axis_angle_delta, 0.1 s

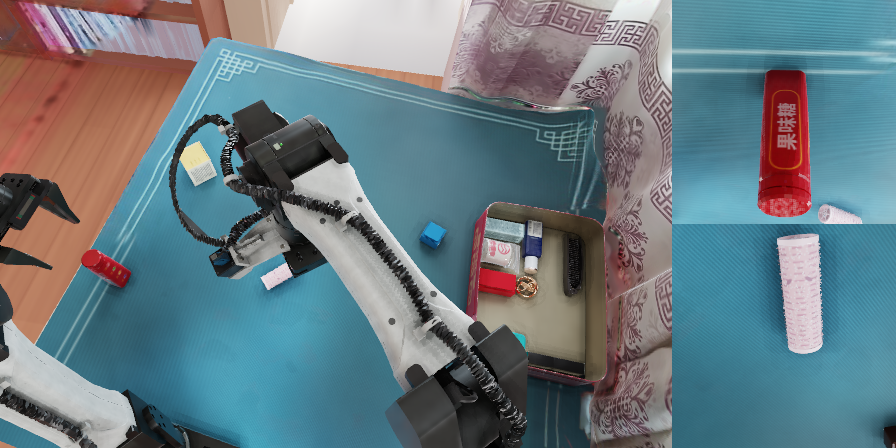R 302 133 117, 4 4 -100, 70 71 6, 55. L 203 455 132, 1 -37 -93, 100 2 1, 67. Camera 94 18 699, 40 13 -91, 30 -95 0

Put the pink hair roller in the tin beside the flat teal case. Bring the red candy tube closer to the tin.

right position: -0.2 2.1 -0.3; rotation: 0.55 -0.46 0.70 3.7; gripper: 5.5
left position: 0.0 0.0 0.0; rotation: 0.33 -0.94 0.10 0.1; gripper: 6.8
